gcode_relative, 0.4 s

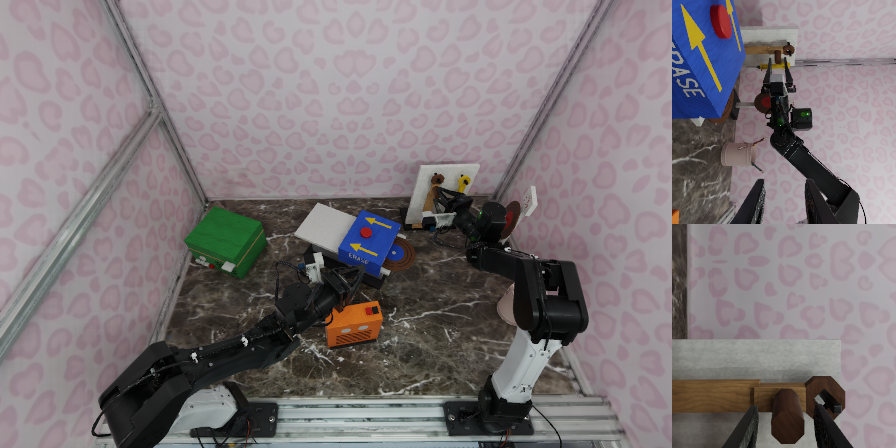R 544 -251 223, 89 46 -2, 3 0 100, 39. L 267 4 246, 64 -76 0, -1 -1 100, 29. Camera -111 64 887, 64 -1 -77, -1 -100 0

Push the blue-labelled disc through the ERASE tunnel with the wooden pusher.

T1 G91 G1 X7.8 Y0.9 Z-0.5 A0.1 B-0.3 C0.0 S38.5
T2 G91 G1 X0.0 Y0.0 Z0.0 A0.0 B0.0 C0.0 S30.0
